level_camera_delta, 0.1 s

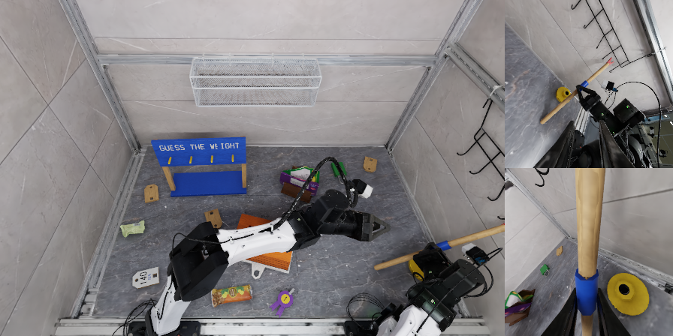R 528 738 314, 48 36 80, 63 49 -60, 22. L 337 632 332, 97 22 5, 21 -78 -59, 31. Camera 891, 1 77 64, 100 -1 0

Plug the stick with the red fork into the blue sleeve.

R498499500502501498478 L500500500500500500500
